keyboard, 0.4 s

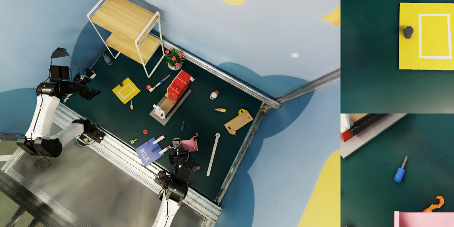R 57 841 3, 5 69 73, 98 -19 11, 3. L -431 835 335, 42 82 38, 68 0 -73, 91. Camera 1007, 1 98 21, 100 -1 0

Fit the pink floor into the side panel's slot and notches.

R> a48 f2 w20 i4 q10 l4 x3
